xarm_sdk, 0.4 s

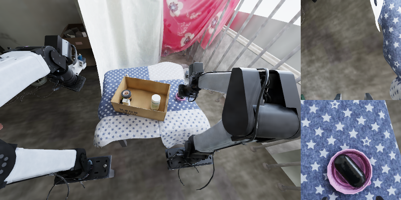R 332 -290 76, 45 -9 -89, -19 -98 0, 51. L 329 281 192, 43 28 -86, -23 -89 -40, 27. Camera -65 -17 580, 59 -10 -80, -11 -99 4
right.set_servo_cartesian([331.8, -289.6, 76.4, 179.7, -27.4, -11.0])
right.set_gripper_position(459)
left.set_servo_cartesian([328.7, 281.5, 192.4, -154.9, -18.3, -23.1])
left.set_gripper_position(241)

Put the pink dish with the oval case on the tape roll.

right.set_servo_cartesian([335.0, -287.4, 73.1, 179.8, -29.5, -9.8])
left.set_servo_cartesian([328.6, 281.7, 192.4, -154.9, -18.3, -23.2])
left.set_gripper_position(240)
